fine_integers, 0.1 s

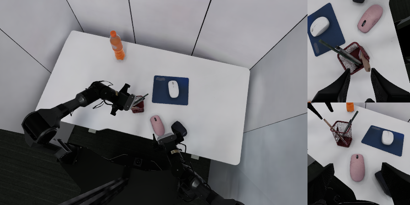R 194 -137 157, 68 46 -57, 57 -82 2, 89. L 298 73 158, 12 -37 -92, -95 22 -21, 39. Camera 51 -123 1105, 28 7 -96, 24 -97 0
19359,-13724,15703,-24547,-7879,-12870,8932,29791,7336,15783,17966,-23444,5612,3852

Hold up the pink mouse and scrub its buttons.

19359,-13724,15703,-24559,-7897,-12849,8998,29555,9058,20778,17994,-23557,5855,3972
